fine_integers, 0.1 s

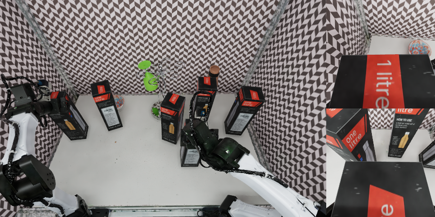R 262 -171 281, 77 1 -64, 0 -100 -2, 95. L 431 464 274, 75 8 -65, 11 -99 1, 95. Camera -102 -38 888, 63 0 -78, -1 -100 -1
26239,-17070,28062,-28314,75,-13213,9460,43077,46391,27428,-28171,-1562,-12926,9460

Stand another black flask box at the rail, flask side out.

26233,-17186,27623,-28423,7,-13280,9460,42973,46288,27739,-27993,-1613,-13043,9460
